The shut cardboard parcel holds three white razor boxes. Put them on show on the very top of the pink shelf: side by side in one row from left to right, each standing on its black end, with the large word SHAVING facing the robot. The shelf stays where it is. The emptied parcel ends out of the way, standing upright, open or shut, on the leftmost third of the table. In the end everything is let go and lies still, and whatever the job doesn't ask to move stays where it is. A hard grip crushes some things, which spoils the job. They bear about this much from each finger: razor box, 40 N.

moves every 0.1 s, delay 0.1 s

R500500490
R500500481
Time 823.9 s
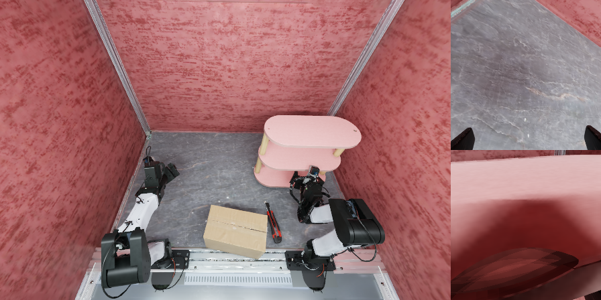C551 R605698379527517595596501472095 L430695372492562578583460540096

R493503469497498499500
R487503463495495498500
R477508465491492497500
R472516468486490496500
R469523471482489495500
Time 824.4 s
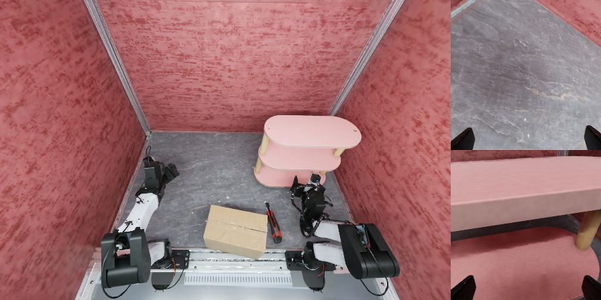C551 R600696367521518596598500478095 L430695372492562578583460540096

R471528471480489493500
R470524471480489493500
R468519471481488492500
R461496476488485494500
R456473482494483496500
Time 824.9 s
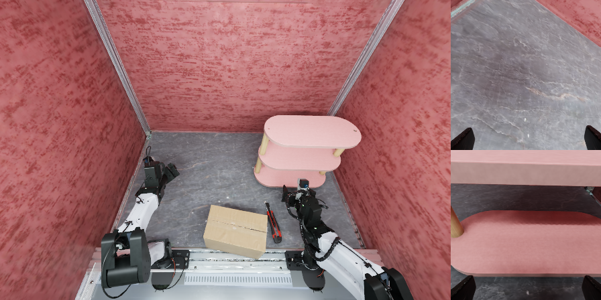C551 R586698359504529596600495498095 L430695372492562578583460540096

R453458486498481497500
R451453487501480498500
R449456482498478497500
R446458477496474496500
R444463467490470493500
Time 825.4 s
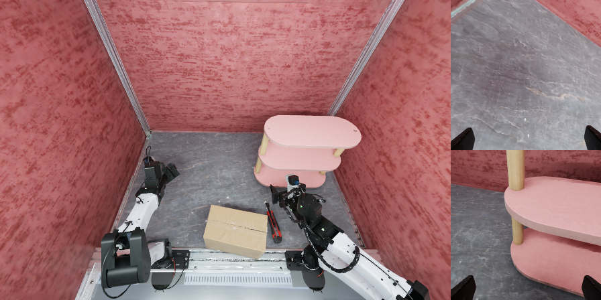C551 R562678351472528592595494531095 L430695372492562578583460540096

R444473459485467490500
R446486450480465486500
R449495445477464483500
R455503442474466480500
R459507440473467478500
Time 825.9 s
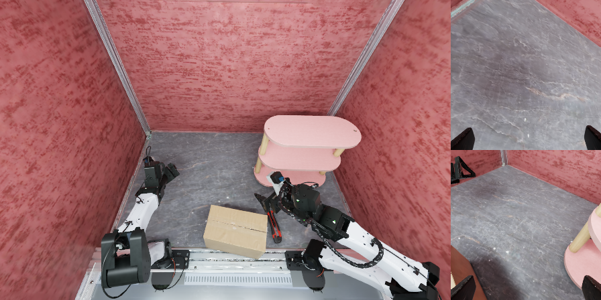C551 R538663336440546566572495569095 L430695372492562578583460540096

R465512439472470476500
R471515439472471475500
R477518439472474473500
R482517439472475472500
R485517442474477473500
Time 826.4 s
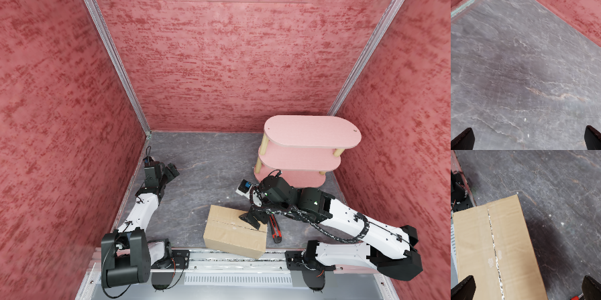C551 R520665316442578522541505591095 L430695372492562578583460540096

R490516445475478473500
R497514453479482477500
R500510458482484480500
R506507468486488485500
R508504475489491488500
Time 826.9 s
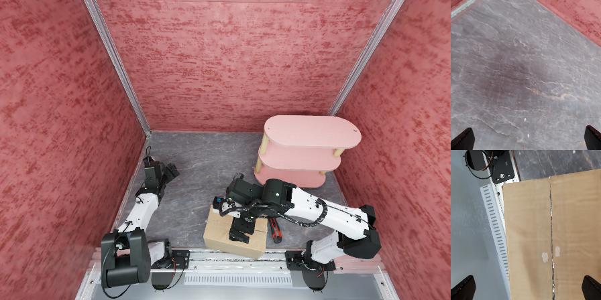C551 R511669301463592489522520595095 L430695372492562578583460540096

R511502482492494491500
R511501486495495494500
R510501489496496495500
R509501491497496496500
R508501492497497497500
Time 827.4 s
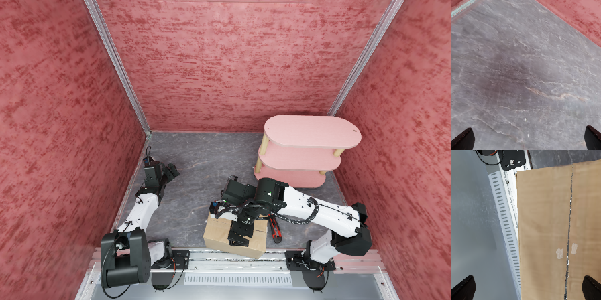C551 R511670297470594482520524595095 L430695372492562578583460540096

R507501492497497497500
R506500493498497497500
R504500495499498498500
R502500498
hold
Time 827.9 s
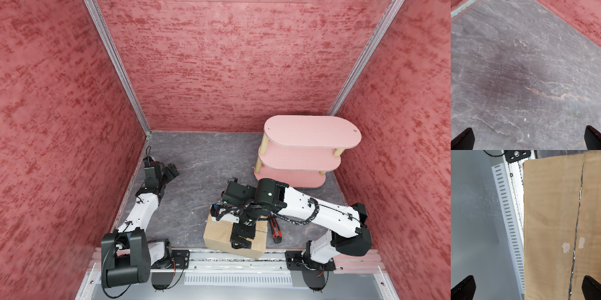C551 R513669295472594480518526595095 L430695372492562578583460540096

hold
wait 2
R499508502500501502500
R499516504500502503500
R498524505501502505500
R496523507502503509500
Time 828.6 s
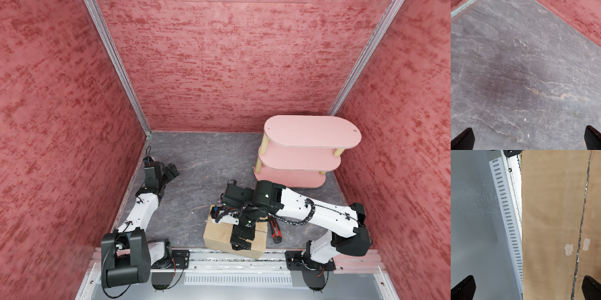C551 R514674295475594478518526595095 L430695372492562578583460540096

R493516507503502511500
R492511508503502511500
R490508507503502509500
R492508506502502507500
R494503506502502506500
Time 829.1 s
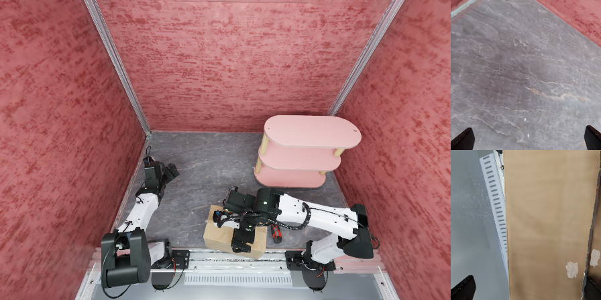C551 R514684295472594479518526595095 L430695372492562578583460540096

R496498505502502506500
R496498505501502505500
R498497505501502504500
R498497504501502504500
R499497504501502503500
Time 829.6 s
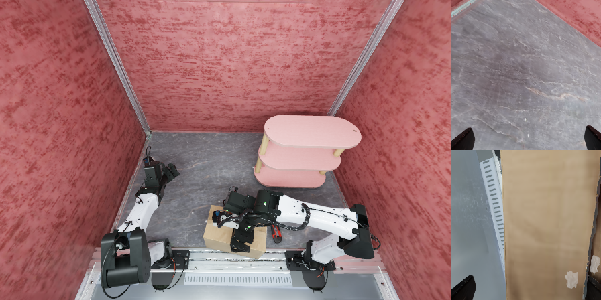C551 R513684295469593480517526595095 L430695372492562578583460540096

R499498504501502503500
R499498503
R500498502
hold
hold
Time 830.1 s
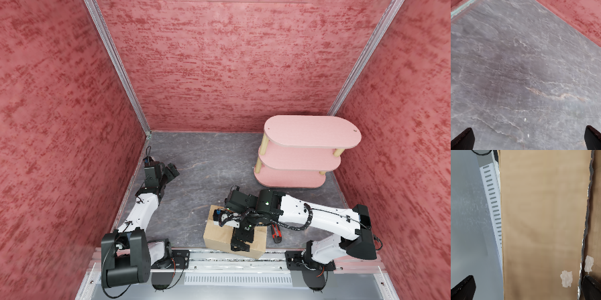C551 R513684296466592481517526595095 L430695372492562578583460540096

hold
R499500496
R499500492
R498500490
R498500488
R498495489
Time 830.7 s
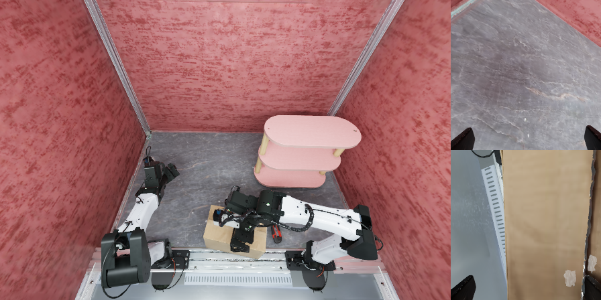C551 R512683295466592481518527595095 L430695372492562578583460540096

R499491490
R498484486
R497477483501498499500
R496474474505498499500
R495476468509499497500
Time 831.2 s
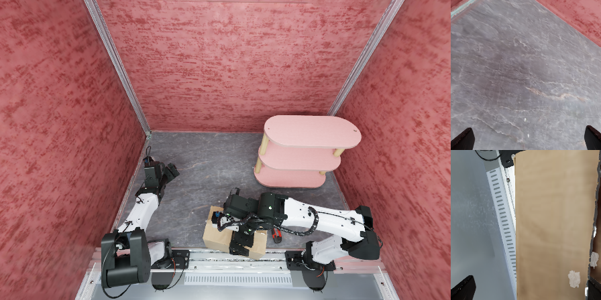C551 R511679292465592483519524595095 L430695372492562578583460540096

R496486460515500495500
R496494460520502493500
R495509461519505492500
R493519464517506492500
R493525473512508494500
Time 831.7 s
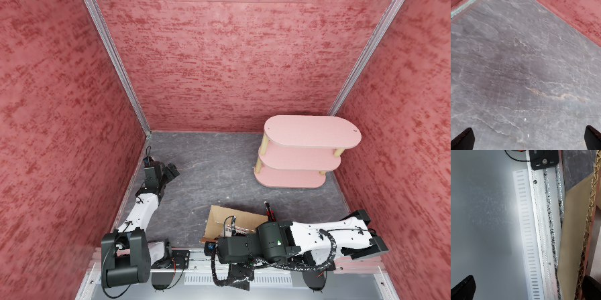C551 R509673271467594494512510599095 L430695372492562578583460540096

R493525479509507497500
R493519488506506499500
R493516492505505500500
R494505503509504499500
R496495512512502498500
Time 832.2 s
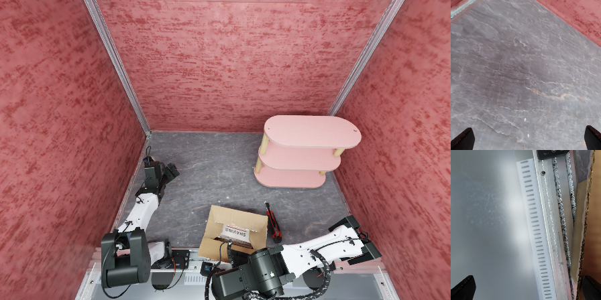C551 R508679263470595502517504599095 L430695372492562578583460540096

R500479532521501495500
R505466549529501493500
R513471568533500490500
R521484582535500487500
R525500583532500485500
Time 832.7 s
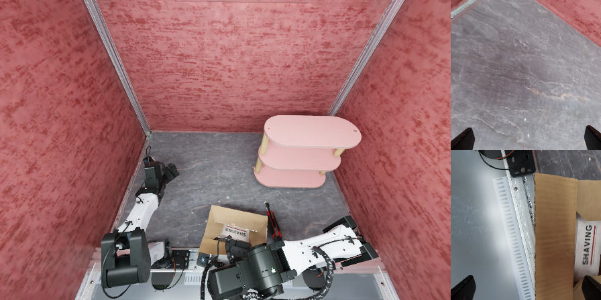C551 R506669275470593521520484597095 L430695372492562578583460540096

R524504576528498487500
R521504560523497490500
R515502549519496493500
R507499534515496497500
R503499526512496498500
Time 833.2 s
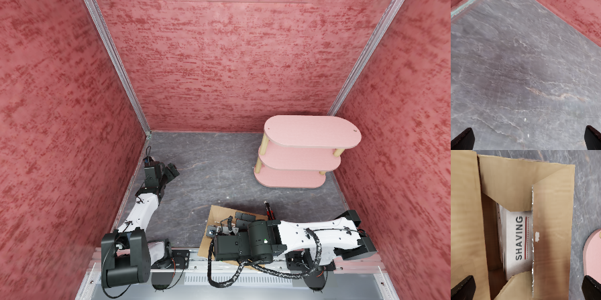C551 R514673299482588544518459589095 L430695372492562578583460540096

R500497517509497498500
R499496511507498499500
R499496508507498499500
R500496507506499499500
R501496507506499498500
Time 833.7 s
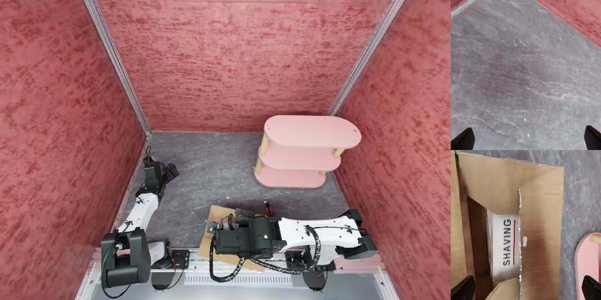C551 R514673302481586547516456588095 L430695372492562578583460540096

R502497507506499498500
R502497506505499498500
R502498504504500498500
R502499502
hold
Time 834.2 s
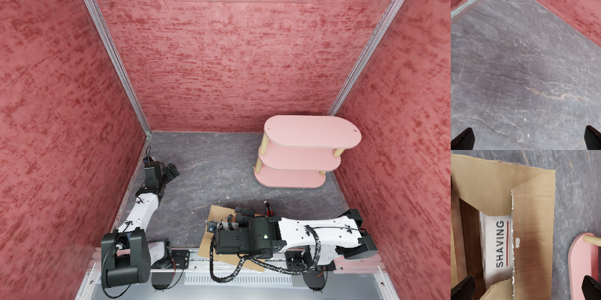C551 R514672304482584551516451586095 L430695372492562578583460540096

hold
hold
hold
hold
hold
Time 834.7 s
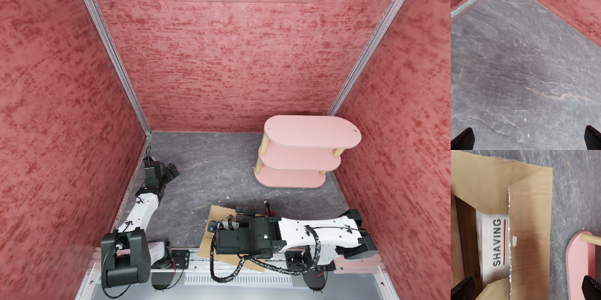C551 R514672305483584552515450585095 L430695372492562578583460540096

hold
R498501499
R498501499
R498501500
hold
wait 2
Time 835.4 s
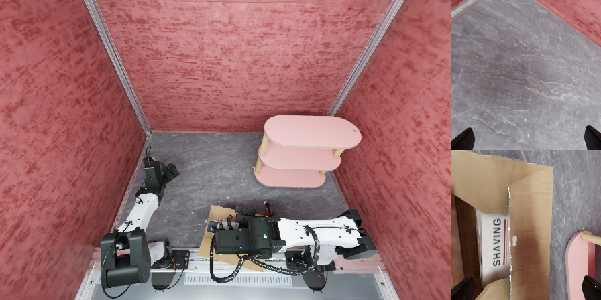C551 R514672305483584552515450585095 L430695372492562578583460540096

hold
R500509505
R502518511
R504533519499499501500
R506540526
R503531526499497504500
R497520524499496506500
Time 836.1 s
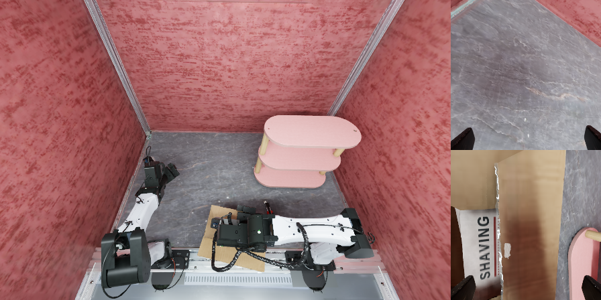C551 R518684312489584553515449585095 L430695372492562578583460540096

R492510517499495507500
R493506513499495507500
R495494507495495507500
R496483503492496507500
R497472502491496507500
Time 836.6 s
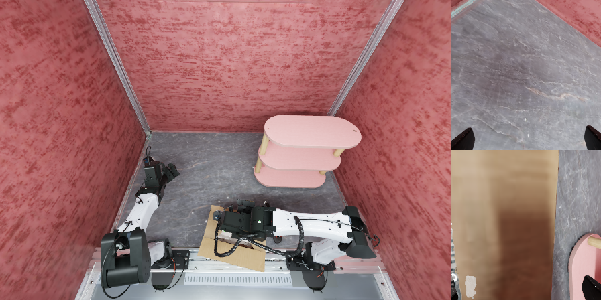C551 R518689319486584552515450585095 L430695372492562578583460540096

R497464501490496507500
R501460505494497505500
R506460508498497502500
R508470505499497499500
R508479503499497498500
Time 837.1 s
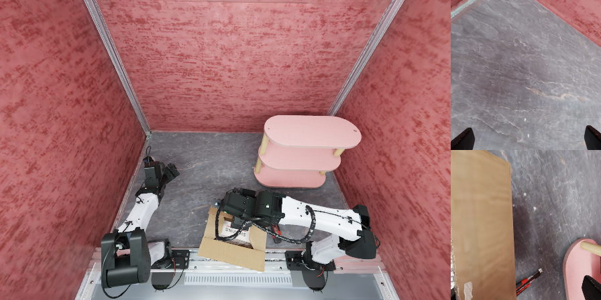C551 R516675323479586547518456588095 L430695372492562578583460540096

R507491500498497497500
R505498498498497498500
R503502497498498498500
R502502497
R501502498
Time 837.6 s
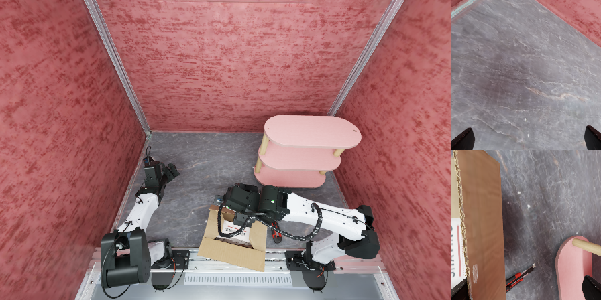C551 R517671324480586547516456588095 L430695372492562578583460540096

R500502498
R500501498
R500501498
hold
R500501500500499500460
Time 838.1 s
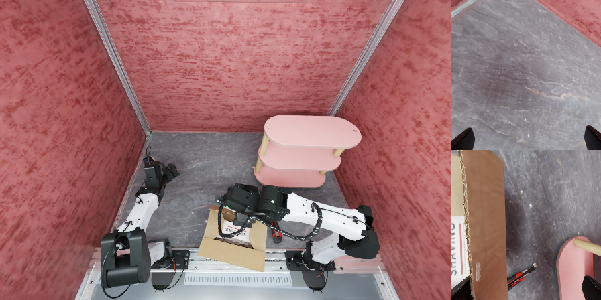C551 R517671323480587546515457589095 L430695372492562578583460540096

R500500500500500500460
R501500500500500500460
R501500500500500500473
R501500500500500500483
hold
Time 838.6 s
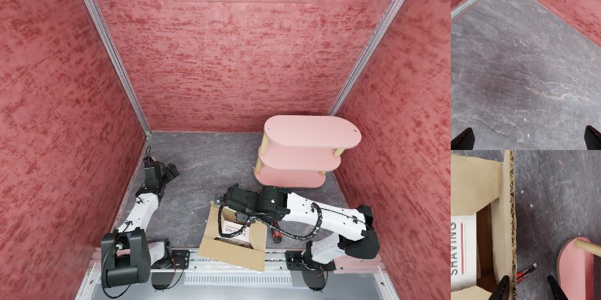C551 R517671323480587545515457589032 L430695372492562578583460540096

hold
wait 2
R502503507
R503506514
R504506521504500500500
R501503524507500501500
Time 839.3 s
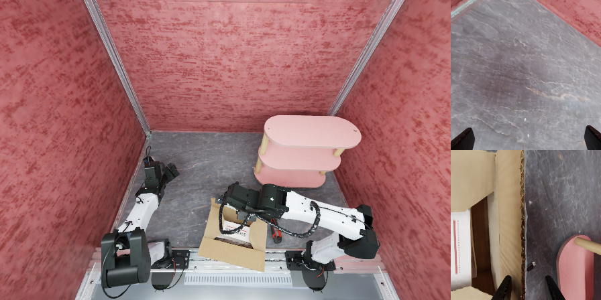C551 R519673326482588545515457589031 L430695372492562578583460540096

R498499520507499501500
R497495518508499502500
R496493513507499502500
R497494508506500502500
R496483501503500503500
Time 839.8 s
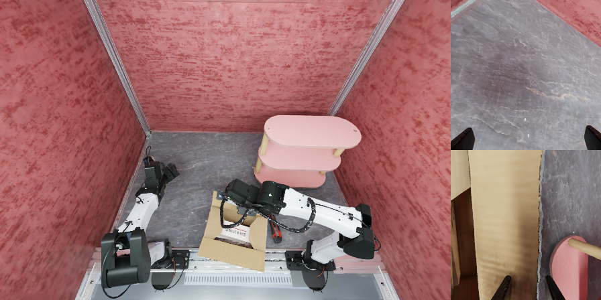C551 R520675331483586547513454588031 L430695372492562578583460540096

R496475495500500503500
R491467474491500506500
R487466455481500508500
R488489439471500505500
R493511434465501501500
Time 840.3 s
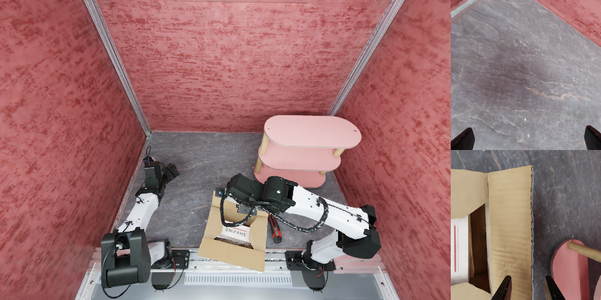C551 R516664325475587541515461591031 L430695372492562578583460540096

R501526443466503496500
R503528453469503495500
R502521465477503496500
R502517474483502496500
R500511483489502497500
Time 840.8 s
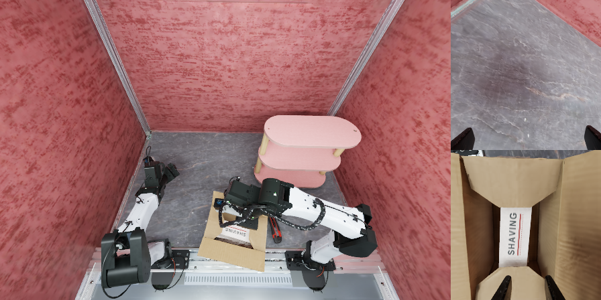C551 R517669309477597511516493598031 L430695372492562578583460540096

R499508488492501497500
R499507492495501497500
R500506494496501497500
R499505495497501498500
R499505495497501498500
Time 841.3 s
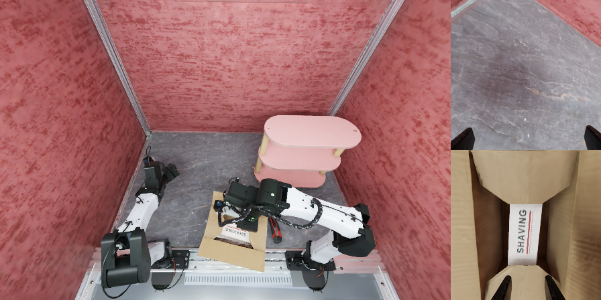C551 R517671307478597505516498599031 L430695372492562578583460540096

R499504496
R500503497
R500501497
R500500498
hold
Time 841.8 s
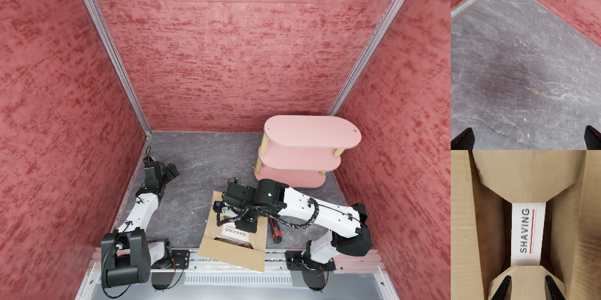C551 R517672306480598503518500598031 L430695372492562578583460540096

hold
hold
hold
R500511500500502500540
R499522499500504500540
R498540499501506501526
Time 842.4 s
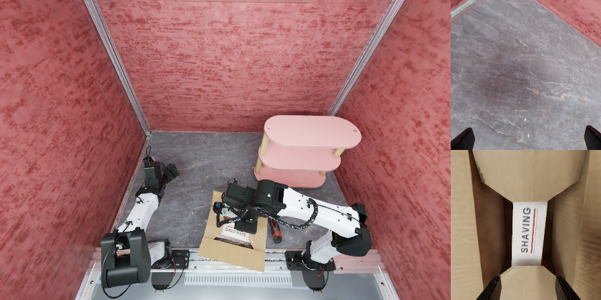C551 R518675305482598502518501598059 L430695372492562578583460540096

R494547501502507504506
R491546503503505507500
R486541506504504510500
R483532507505502511500
R483525508505501511500
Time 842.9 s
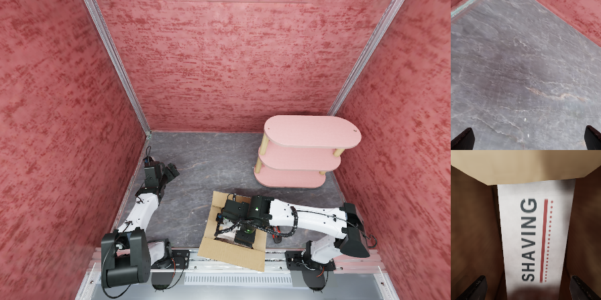C551 R521697303489599500524502597075 L430695372492562578583460540096

R483515508505501510500
R486510507504500509500
R488503506504500507500
R491499505503500506500
R492496505503500505500
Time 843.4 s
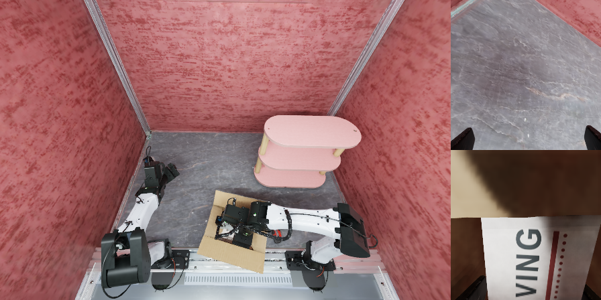C551 R519705304484599502524502597075 L430695372492562578583460540096

R494496504503500504500
R495496504502500504500
R496496504502500503500
R497496503502500503500
R498496503502500502500
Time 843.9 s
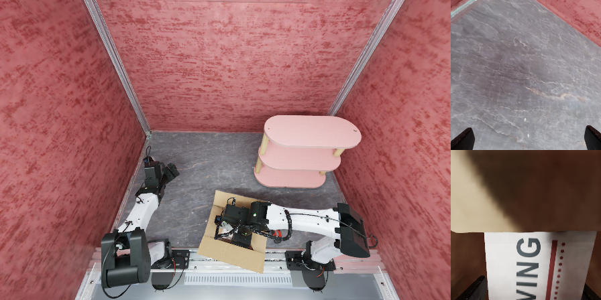C551 R517705304482598503524502597075 L430695372492562578583460540096

R499497503
R500498502
hold
R500500501500500500495
R500500501500500500495
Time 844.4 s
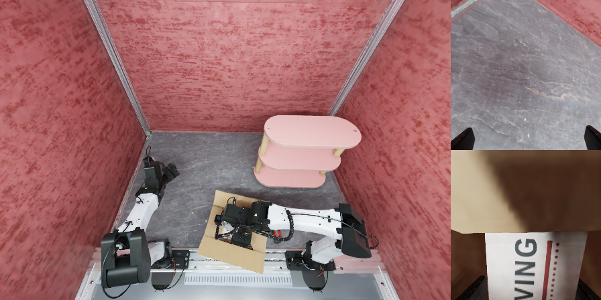C551 R517704305480598504524501597074 L430695372492562578583460540096

R500500500500500500491
R500500500500500500491
R500500500500500500491
R500500500500500500491
R500500500500500500491
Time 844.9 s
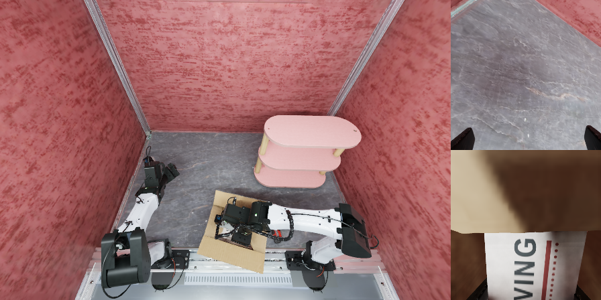C551 R517704305480598504524501597059 L430695372492562578583460540096

R500500500500500500491
R500500499500500500491
R500500499499500500495
R500500499499500500495
R500500499500500500495
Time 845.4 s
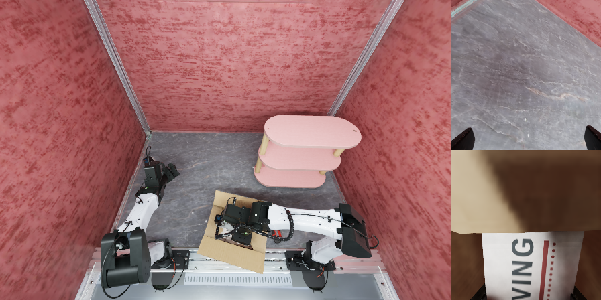C551 R517704305480598505524500597056 L430695372492562578583460540096

R500500499500500500506
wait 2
R500487500
R500475500
R500453500
R500436500
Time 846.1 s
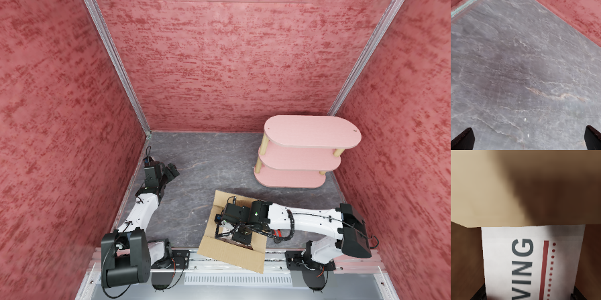C551 R517703305481598504524500597056 L430695372492562578583460540096

R505430498
R511433497
R500453499498500496500
R484470502498500494500
R472494504497499492500
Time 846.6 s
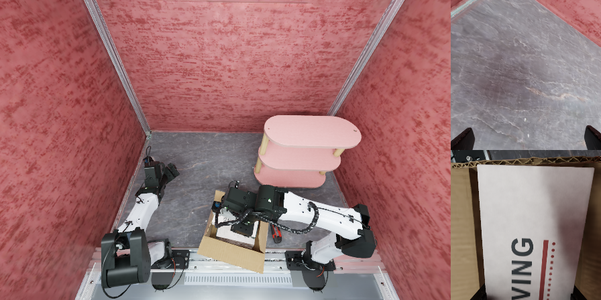C551 R514675306474596506524500597056 L430695372492562578583460540096

R467509505497499492500
R477512502498499493500
R484506500499499496500
R492502499
R496501499
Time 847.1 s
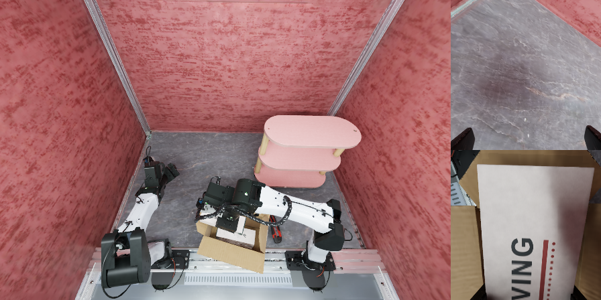C551 R502675308479598505523500597056 L430695372492562578583460540096

R498503499
R498503499
R498503499
R498503499
R499502499
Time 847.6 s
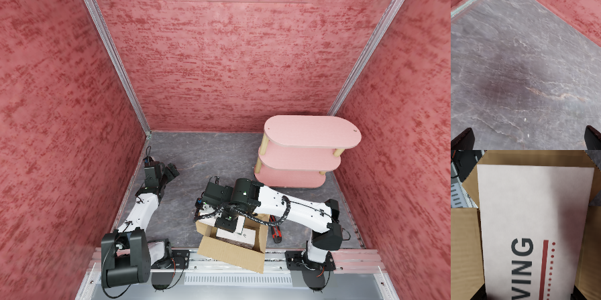C551 R501674308480598505523500597056 L430695372492562578583460540096

hold
hold
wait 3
R508501498
R517503496
R535503493500501500500
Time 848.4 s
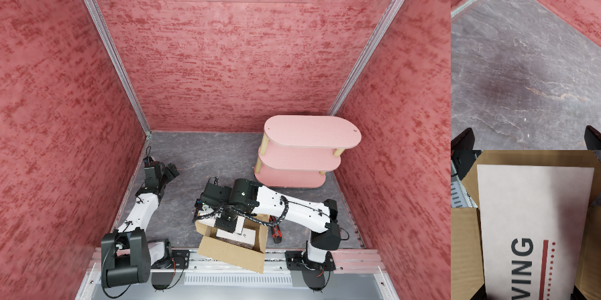C551 R501675308481598504523500597056 L430695372492562578583460540096

R548497491500501503500
R554486490501502506500
R554480492502502506500
R554486492502502505500
R557496492501503502500
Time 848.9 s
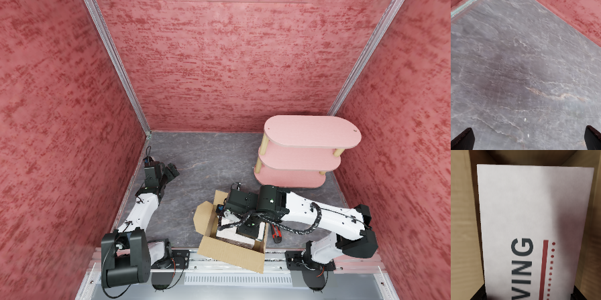C551 R519675303482598504523500597056 L430695372492562578583460540096

R551492512506509507500
R539480533511515515500
R523466554518521524500
R512458566524523528500
R505454569527523529500
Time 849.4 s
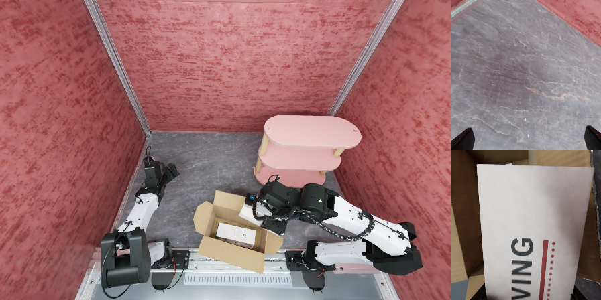C551 R539666311467593517540497592056 L430695372492562578583460540096

R503451570529523530500
R510445562532523529500
R518438555535524528500
R530428542537524526500
R541423534539526525500
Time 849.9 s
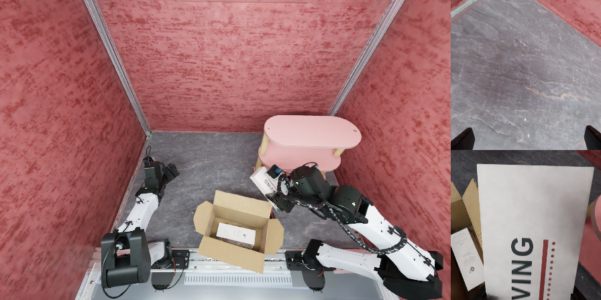C551 R544653329452571551565490576056 L430695372492562578583460540096

R549420527539527523500
R554420523539528521500
R557419521539529520500
R559418520539529520500
R560419517539529520500
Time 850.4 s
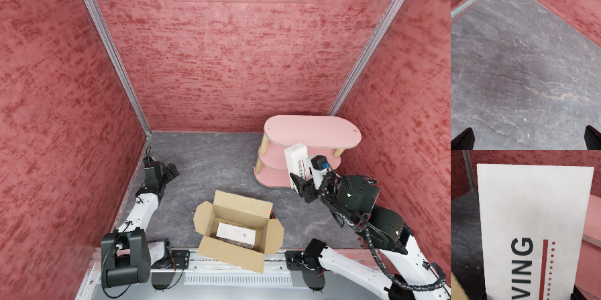C551 R565627337461526588589484544056 L430695372492562578583460540096

R560416513540527520500
R553420512538523518500
R546424514536518516500
R531440531531511512500
R519455551526505509500
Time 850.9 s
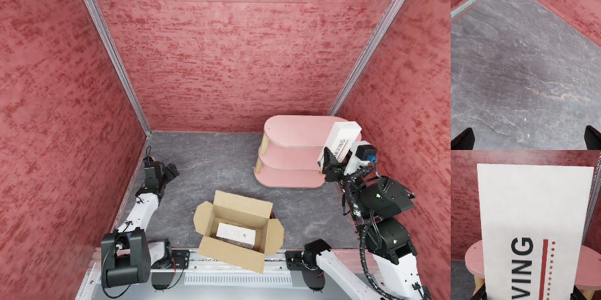C551 R588606345497489599600492502056 L430695372492562578583460540096

R506473569520499506500
R500482575516497505500
R499489564514496504500
R502490550514498503500
R504491530513499503500
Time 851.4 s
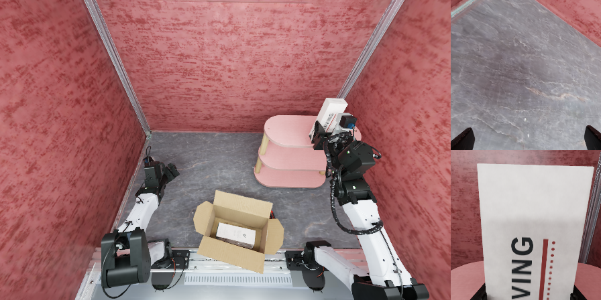C551 R590610375501488599600496499056 L430695372492562578583460540096

R505492519512500503500
R505495507511500503500
R506498501511501502500
R506500496511501502500
R506507496509501502500
